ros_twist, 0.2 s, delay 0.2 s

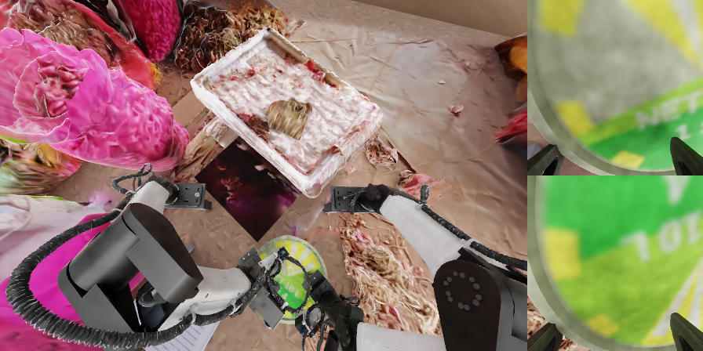R -281 -168 245, 10 15 -98, 76 63 17, 94. L -238 15 243, -8 -14 -99, -76 -63 16, 94. Camera -82 1 896, 27 2 -96, 3 -100 -2

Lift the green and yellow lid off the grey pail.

right_twist: {linear: {x: 0.011, y: 0.006, z: 0.066}, angular: {x: 0.03, y: -0.04, z: -0.01}}
right_gripper: {position: 0.094}
left_twist: {linear: {x: 0.002, y: -0.004, z: 0.042}, angular: {x: -0.01, y: 0.00, z: 0.00}}
left_gripper: {position: 0.094}
